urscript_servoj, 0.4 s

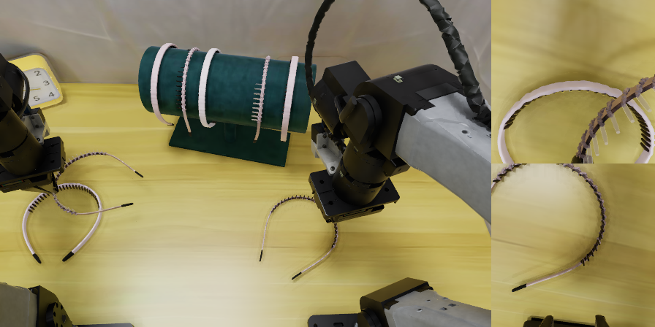R joints 19 66 50 -74 0 7, 159 -177 113, 1 0 -100, 21 -98 1, 26. L joints 13 91 56 -56 0 -1, 250 289 55, -1 -1 -100, 25 -97 1, 3. Camera -58 -21 592, 54 -4 -84, -4 -100 2
servoj([0.3293, 1.1603, 0.8764, -1.2836, 0.0068, 0.1156]) # right
rq_move(183) # right
servoj([0.2340, 1.5853, 0.9803, -0.9770, 0.0049, -0.0205]) # left
rq_move(248) # left

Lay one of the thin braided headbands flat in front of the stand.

rq_move(185) # right
servoj([0.1208, 1.4515, 0.9325, -1.0452, 0.0082, 0.2780]) # left
rq_move(255) # left
